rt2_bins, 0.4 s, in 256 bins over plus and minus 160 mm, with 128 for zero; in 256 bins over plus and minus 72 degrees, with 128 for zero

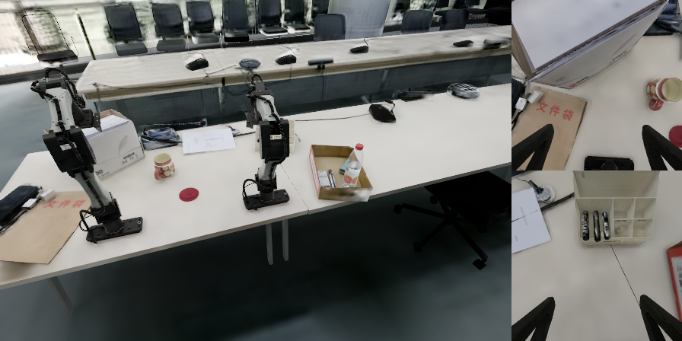R 258 -367 225, 52 -20 -83, -37 -93 -1, 92. L 276 361 310, 45 2 -89, 3 -100 -1, 94. Camera -793 -48 849, 75 -20 -63, -26 -96 0

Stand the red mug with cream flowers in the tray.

0 145 216 117 129 129 160 1 128 128 128 128 128 128 0
